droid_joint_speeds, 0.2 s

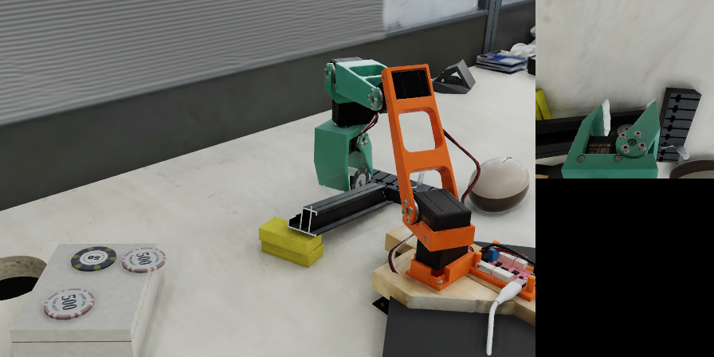R joints 62 28 -30 86 -42, 103 -183 38, -1 -1 -100, -37 -93 2, 37. Camera 20 499 352, 22 -88 -42, -97 -24 -1

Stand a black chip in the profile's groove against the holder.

[0.02, 0.10, -0.21, 0.14, 0.07, 1.00]
